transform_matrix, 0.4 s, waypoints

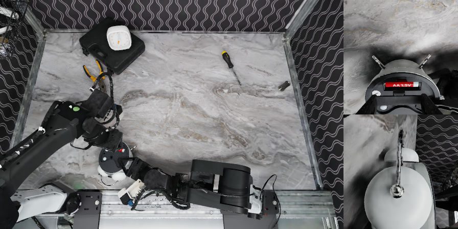R 130 127 48, 44 84 -31, 11 29 95, 53. L 188 164 95, -7 -22 -97, -33 -92 23, 54. Camera 0 -28 852, 37 -1 -93, 0 -100 1
right matrix: -0.890 0.107 0.443 0.130 0.454 0.295 0.841 0.127 -0.040 0.950 -0.311 0.048; gripper: 0.053
left matrix: 0.943 -0.327 -0.068 0.188 -0.334 -0.916 -0.222 0.164 0.010 0.232 -0.973 0.095; gripper: 0.054

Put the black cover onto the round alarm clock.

right matrix: -0.890 0.107 0.444 0.130 0.455 0.294 0.841 0.127 -0.041 0.950 -0.310 0.048; gripper: 0.013
left matrix: 0.940 -0.333 -0.077 0.184 -0.342 -0.908 -0.243 0.161 0.011 0.255 -0.967 0.098; gripper: 0.049
